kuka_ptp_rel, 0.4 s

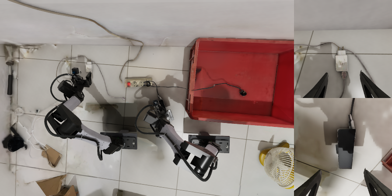R joints 62 113 50 -21 4 42, 154 14 102, 11 6 -99, 35 -94 -2, 81. L joints 42 137 63 22 33 34, 413 507 81, 75 -6 -66, -7 -100 1, 62. Camera 349 -30 1201, -8 12 -99, 0 -99 -12

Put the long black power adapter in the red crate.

R: PTP_REL {A1 -0.03, A2 -0.10, A3 -0.15, A4 0.11, A5 0.04, A6 -0.04}
R: GRIP(82.0)
L: GRIP(61.1)
